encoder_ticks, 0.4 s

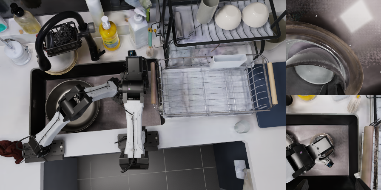R joints -5 63 79 -78 -2 -4, 234 -245 459, 46 -1 -89, -1 -100 0, 61. L joints -57 148 101 -41 -3 72, 259 -158 77, 8 0 -100, -77 64 -6, 13. Camera -105 -261 1447, 26 -1 -97, -9 -100 -2
1997,2768,2944,1157,2028,1999,61,1395,3729,3200,1583,2009,2863,13

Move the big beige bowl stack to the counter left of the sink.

1997,2768,2944,1157,2028,1999,60,1301,3535,2960,1725,1906,2587,12
